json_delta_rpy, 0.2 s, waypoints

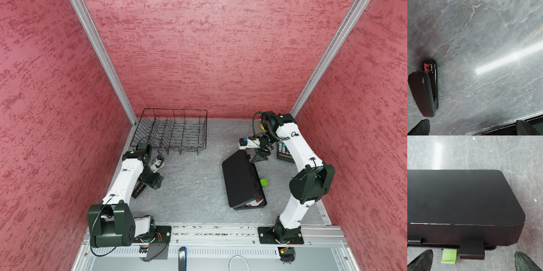R 319 -179 205, -7 40 -92, 99 9 -4, 79. L 207 313 114, 1 -1 -100, -42 -91 0, 80. Camera -113 58 898, 62 0 -78, 1 -100 1

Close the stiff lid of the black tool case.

{"right": {"position": {"x": 6.8, "y": -0.1, "z": 0.5}, "rotation": {"roll": 0.3, "pitch": -2.0, "yaw": 0.5}, "grip": 0.80}, "left": {"position": {"x": 0.1, "y": -0.6, "z": 0.2}, "rotation": {"roll": -0.2, "pitch": -0.1, "yaw": -0.2}}}
